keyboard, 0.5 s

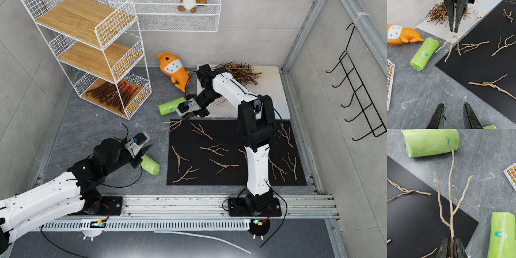R -14 762 505, -63 74 -24, -55 -20 81, 5. L -155 752 376, 61 41 67, 64 24 -73, 22. Camera 891, 2 86 51, 100 -3 0

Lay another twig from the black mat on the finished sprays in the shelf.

R> f1 s1 x5
